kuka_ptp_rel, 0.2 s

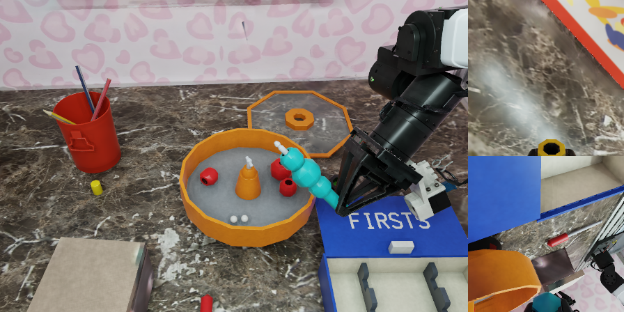R joints 11 109 86 -84 -39 103, 271 -147 131, -34 59 -74, -91 1 42, 15. L joints 21 77 44 -49 -5 -32, 213 403 57, 11 14 -98, 81 -59 0, 15. Camera -56 19 543, 71 -4 -70, -6 -100 0

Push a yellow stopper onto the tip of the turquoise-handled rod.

R: GRIP(0.3)
L: PTP_REL {A1 -7.41, A2 -2.35, A3 0.72, A4 -1.61, A5 -2.86, A6 3.53}
L: GRIP(0.0)
